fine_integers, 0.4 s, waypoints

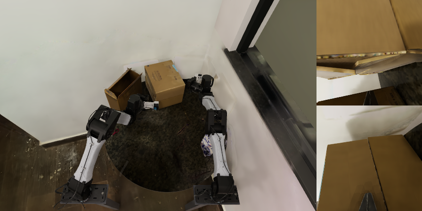R 698 -192 122, 62 76 -19, -21 -7 -98, 0. L 564 36 125, 84 -42 -33, -36 0 -93, 0. Camera -116 -15 1114, 53 -2 -85, 0 -100 2
69833,-19155,12178,-16368,6910,-4073,0,56430,3625,12477,-13066,17759,-13914,0

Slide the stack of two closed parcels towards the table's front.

68073,-19412,7222,-17394,7425,-2892,0,57361,3134,6981,-9842,20629,-13659,0
